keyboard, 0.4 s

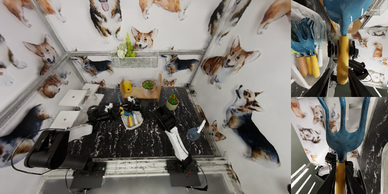R -188 628 431, -99 -15 -2, -15 99 -6, 21. L -188 631 379, 88 18 43, 15 -98 9, 39. Camera 790, 0 76 65, 100 0 0

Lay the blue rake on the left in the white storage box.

R> w1 x21 L> d7 f2 w1
